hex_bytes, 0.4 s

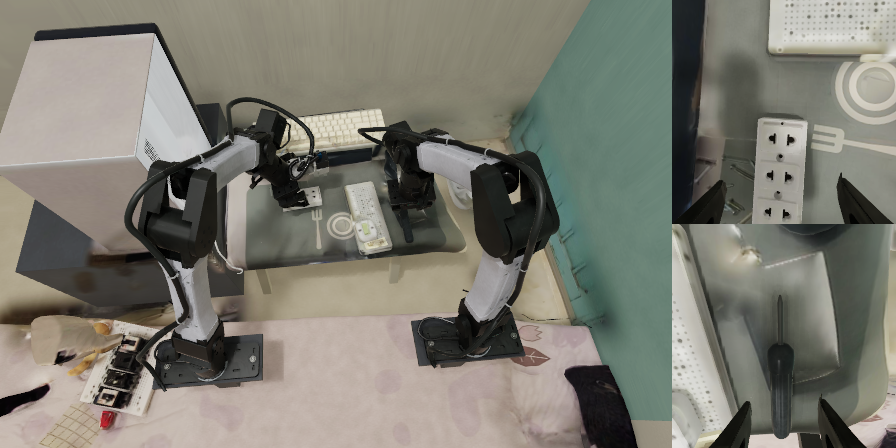R 155 814 529, 5 99 11, 99 -6 9, 44. L -104 803 580, 40 90 19, 24 9 -97, 76. Camera 869, -2 86 51, 100 2 0

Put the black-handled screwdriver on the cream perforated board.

8018047FE800800800856800800800800800800287
